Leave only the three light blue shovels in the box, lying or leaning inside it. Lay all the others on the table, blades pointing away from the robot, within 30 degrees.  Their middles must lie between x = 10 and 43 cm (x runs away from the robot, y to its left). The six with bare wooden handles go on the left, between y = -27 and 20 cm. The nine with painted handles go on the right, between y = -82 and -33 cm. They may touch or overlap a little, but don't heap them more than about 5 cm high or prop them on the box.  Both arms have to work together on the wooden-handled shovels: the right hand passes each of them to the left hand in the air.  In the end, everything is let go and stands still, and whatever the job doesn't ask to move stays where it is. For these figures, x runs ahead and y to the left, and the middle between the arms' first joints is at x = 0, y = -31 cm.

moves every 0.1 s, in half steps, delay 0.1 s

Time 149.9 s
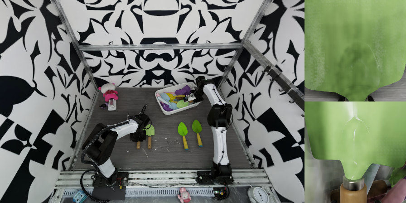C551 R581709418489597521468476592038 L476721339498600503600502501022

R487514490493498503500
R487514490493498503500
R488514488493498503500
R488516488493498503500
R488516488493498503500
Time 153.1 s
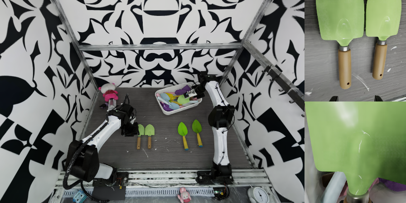C551 R579695419486594530467467589022 L472695339538592502592462504038

R501448506513502501490 L512444497499508459500
R501448508513502501490 L513450494498510466500
R501448508513500501490 L511456495499508472500
R501448508513500501490 L506456499498506477500
R502446510513502501490 L504462500500504480500
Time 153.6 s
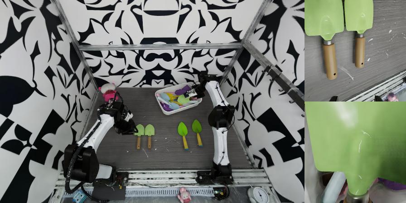C551 R579695418486595529467468589022 L472688339554584501584446502038

R500448511516502502490 L504464500499504483500
R500452511513502501490 L503466501499504483500
R501456508513500501490 L501466502499504483500
R500452511513500501490 L502470504499502483500
R501452513516502502490 L505478502499502487500
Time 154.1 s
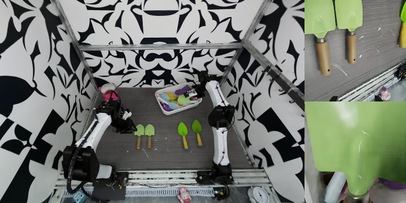C551 R579695418486595529467468589022 L471684338560580500580440502038

R501452513516502502490 L507484501498502490500
R500452511513500501490 L506486504499502492500
R501448513516502502490 L504486505499502494500
R502444514516502502490 L504486505499502494500
R501450513516500502490 L505486506499502494500
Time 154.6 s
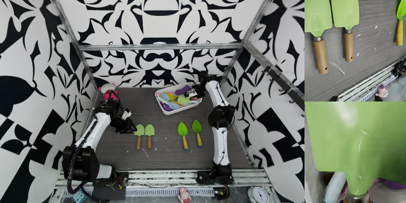C551 R579695418486595529467468589022 L472683338561579500579439501038

R500450511513500501490 L505488506499500494500
R501452513516502502490 L505488506499500494500
R501452513516502502490 L505488506499500494500
R500456511513500501490 L505490506499500494500
R501448513516500502490 L505490506499500494500
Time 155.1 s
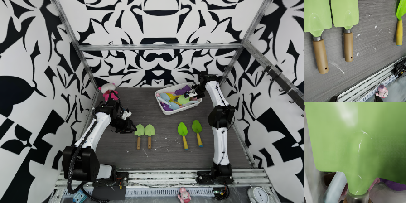C551 R579696418486595528467469589022 L472683338561579500579439501038

R501446513516502502490 L505490506498500495500
R502446514516502502490 L505490506498500495500
R501446513516500502490 L505490506498500495500
R501446513516500502490 L505490506499500494500
R502446514516500502490 L505490506499500494500
R500446515516502502490 L502492505
R500446515516502502490 L502494505
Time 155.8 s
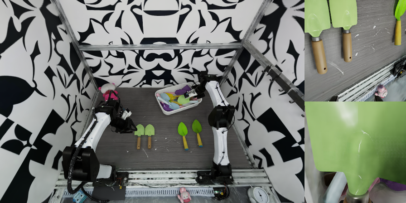C551 R579695418486595528467468589022 L472682338562578500578438501038

R501450513516500502490 L502494505
R500454511513500501490 L502494505
R500456511513502501490 L502494505
R502456510513502501490 L502494505
R500454511513500501490 L502496504
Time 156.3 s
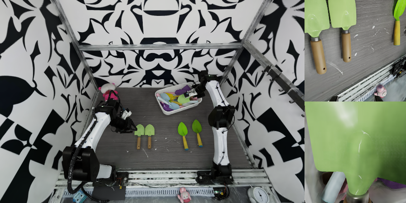C551 R579694418486595529467468589022 L472682339563578500578437501038

R502456510513500501490
R500456511513500501490
R500454511513502501490
R500454511513502501490
R495452504513504505490 L500502500498500501522
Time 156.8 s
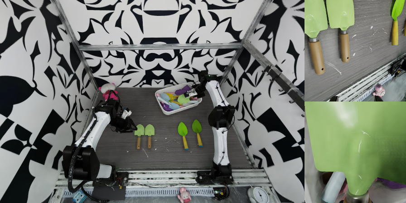C551 R579694418486595529467468589022 L472681339564577500577436501038

R488450497514506507490 L500502500498500501522
R466442473512518521490 L500500500500500500511
R445424461515528533490
R426402456518538549490 L505494496505498491500
R416392459520546559490 L510486493507498482500
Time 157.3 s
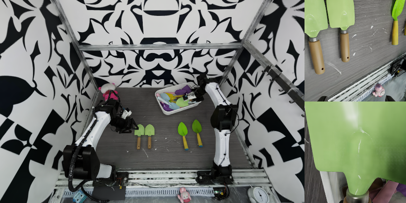C551 R574697409481595523476473593022 L472681339564577499577436501059

R413400462516552565490 L523484488518494461500
R416412463509554570490 L535482480526492445500
R418420469501554572490 L540484482531490438500
R421424470498552573490 L544478496534490434500
R421422470494550575490 L541478508535490441500
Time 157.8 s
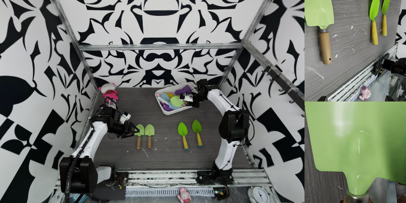C551 R560691395458587527515477596022 L476681334581559509559419500059

R420422468490548577490 L536478512533490446500
R421420470489544577490 L529476516530492454500
R421420470486542576490 L524474515529494461500
R423422469481538576490 L522474514525496467500
R423420469480534577490 L520476511524496470500
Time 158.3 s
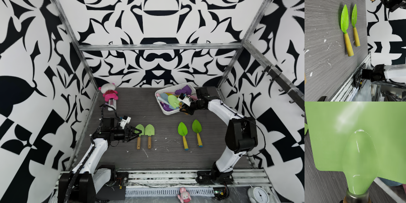C551 R547689382436572528547508588022 L481682334592532522534406492059

R423420469477532576490 L520476506523496472500
R424420468477528576490 L518476505522496475500
R424418466474524575490 L518474505523496477500
R424416466474522575490 L516472506523496479500
R425412465473518573490 L517476503522496479500
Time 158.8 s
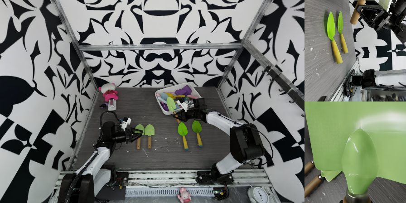C551 R534690369418552525553551567022 L484682334595516526520403488059

R425410464473516573490 L514478502522494481500
R427406465476512570490 L513476501522492481500
R429404464478510569490 L511474504523490483500
R428400462480508568490 L509472505522490486500
R427402458481506565490 L504472505521492488500
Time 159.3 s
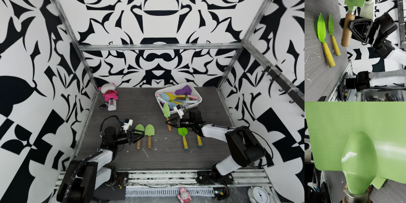C551 R520690356407530519536585539022 L486683334596506527511402485059

R428412456482506558490 L501472502520492491500
R430418457486508552490 L500478500515494493500
R448420473499510542490 L501484497514494496500
R464420488510512533490 L501490497509494496500
R484424509518514525490 L501492497507494497500
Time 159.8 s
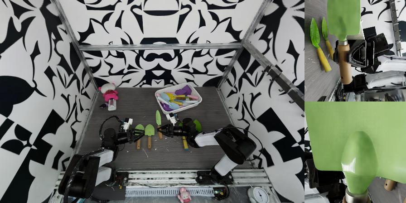C551 R505687342402514512516597519022 L487680334596502528508402479059

R495432518521514522490 L498494496505494498500
R502440519519512518490 L498494496505494498500
R503442516519510518490 L498494496505494498500
R501446513520508515490 L498494496505494498500
R503446512520508515490 L498494496505494498500
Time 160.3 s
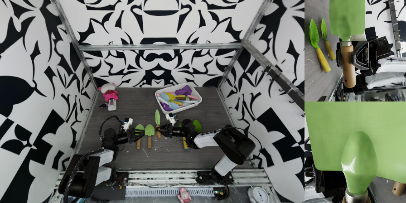C551 R504685342402510515513598518022 L487680334596501528508403479059

R503446512520508515490 L498494496505494498500
R503446512520506515490 L501494497505496498500
R500446511520506515490 L500492500506498499500
R500444511520506515490 L501494502
R501444513520506515490
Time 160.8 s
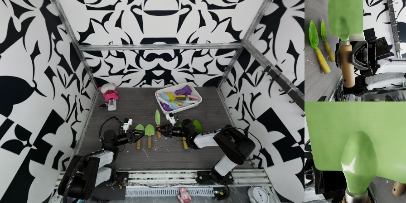C551 R504685342402511516513598517022 L487680334595500530507403478059

R500444511520506515490
R500444511520506515490
R500444511520506515490
R500444511520506515490
R500444511520506515490
R502446510520506515490
R501452508517504514490
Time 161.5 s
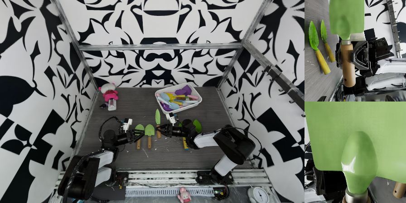C551 R504684343402509517512597519022 L487680334595500530507403477059

R502460504514502511490
R502470504510502509490
R501476502510502507490
R501476502507502506490
R501478502507502506490
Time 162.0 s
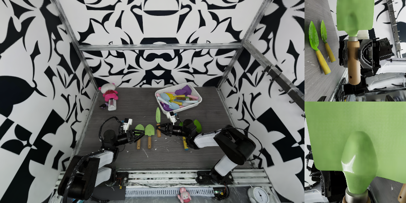C551 R504681343402505519510597523022 L487680334595500530508403477059

R501478502507500506490
R501480502507500506490
R501480502507500506490
R501478502507500506490 L513500499500506500515
R501480502507500506490 L527502497499510503515
R501480502507500506490 L544504496498522505507
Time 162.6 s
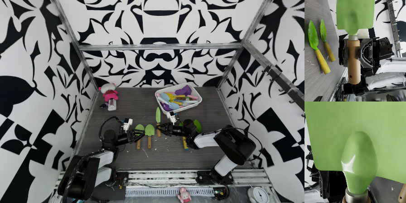C551 R504681343402505519510597523022 L488680333596500529507403477070

R501480502507500506490 L551506497497528508500
R501480502507500506490 L561514499495526509500
R501480502507500506490 L564518496493522510500
R501482502506500504490 L554520493492518508500
R501486502 L545518502494508505500
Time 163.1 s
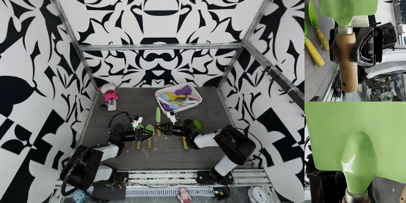C551 R504680344402504519508597524022 L500679332599503511506404474074

R501488502 L536516508494500505500
R501490502 L532514508495498502500
R501492502 L526508510
R501494502 L521508513
R501494502 L517504510
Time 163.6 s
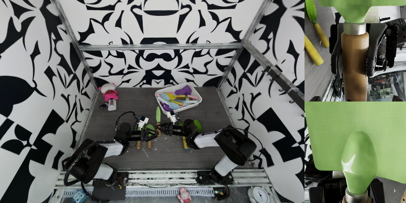C551 R504679343402503519508597525022 L507681331600506508508403476074

R501494502 L517500510
R501494502 L519500509
R501494502 L519502509
R501494502 L512502508
R501494502 L505502506
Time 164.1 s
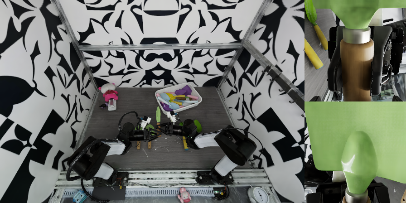C551 R504679343402503519508597525022 L511681332599506508508403475074

R501494502 L501502506
R501494502 L502502504
R501496502 L502502504
L502502504
L502502504
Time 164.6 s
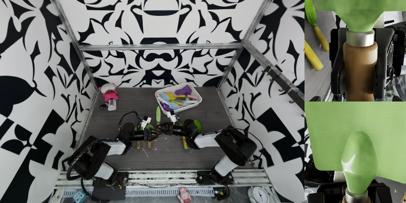C551 R504679343402503519508596525022 L511681332599506509508403475074

L502502504
L502502504
L502502504
L502502504
hold
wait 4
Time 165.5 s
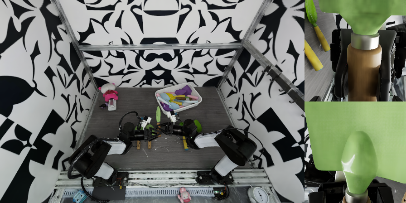C551 R504679343402503519508596526022 L511682333599506509508403477074

hold
hold
L499496498501500502460
L499492498500500500460
L501492497500500500460
L498494496501500502466
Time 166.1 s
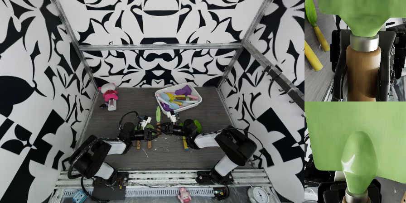C551 R504679343402503519508596526022 L512681333599506509508403476029

L498496496499500503476
L498498496499500503479
L498500496498500501479
L498500496498500501479
L498500496
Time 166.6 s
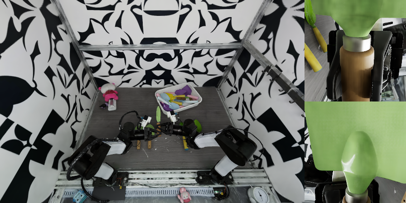C551 R504679344402503519508596526022 L512680333599506509508403476023

L498500496
L498500496
L498500496
L498500496
L498500496
L498502496
hold
R500500500500500500516
R500500500500500500516
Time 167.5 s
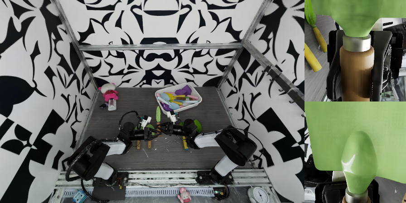C551 R504678344402503519507596526023 L512680333599506509508403476023

R500500500500500500514
R500506500
R500510500
R500510500
R523508498
R545508498
R576510523490506493500 L479498496
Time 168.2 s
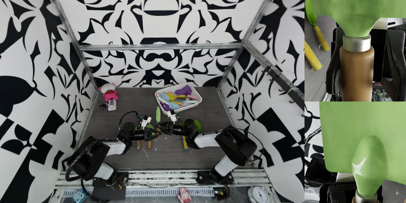C551 R506677345402501520506596527037 L512680333599506509508403477023

R597514545482510488500 L456498495
R579522570469516479500 L449498494501500506490
R553536579455520472500 L456498494499502513490
R526540593442526469500 L466504487498504521490
R523550601434534466500 L471514489494504525490
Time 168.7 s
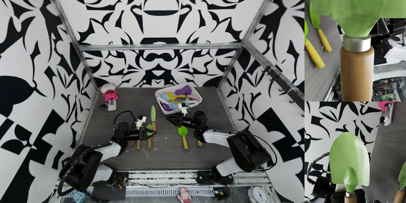C551 R520672359405507532514597520037 L504679332599508513511404475022

R534562610429548464500 L471518493491504528490
R544578614424556462500 L470518496489504529490
R553596610420564463500 L468518492488502532490
R560604605419568466500 L466518489489502534490
R566602600423572469500 L463520486490502537490
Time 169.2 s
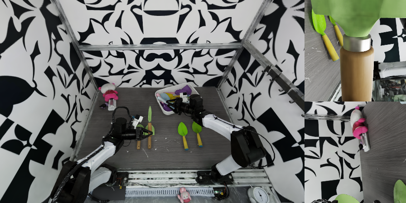C551 R524670383420531552529595488037 L498680332596524514526406477022

R571596600428576471500 L458522488490500542490
R578590601433580473500 L450524487487498550490
R584590600438582473500 L444524483488498556490
R593590601443584475500 L434526479486496567490
R598592601447584475500 L424530477483494575490
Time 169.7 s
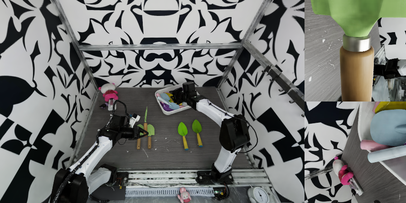C551 R532674408452556567525582449037 L490681332586549516551416481022

R596590587453574479500 L417536476480492583490
R588588570459564481500 L412540474479490586490
R574584539465544485500 L411542472478490589490
R559578520470528487500 L408540471479490590490
R542572496474516490500 L405538474479488590490
